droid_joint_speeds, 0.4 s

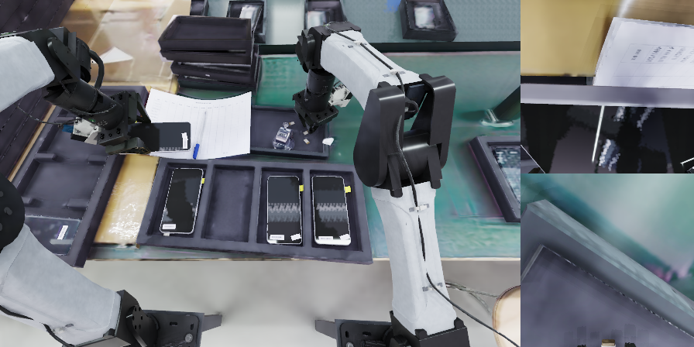R joints 15 148 135 -76 0 72, 483 -98 26, 1 0 -100, -84 -54 -1, 23. L joints 17 107 85 -60 18 -83, 381 287 112, 22 -26 -94, 97 17 18, 76. Camera 50 2 551, 48 4 -88, 4 -100 -3

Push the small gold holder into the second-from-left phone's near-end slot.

[0.00, 0.03, 0.05, -0.03, 0.00, -0.02, 0.75, 0.00, 0.00, 0.00, 0.00, 0.00, 0.00, 0.35]
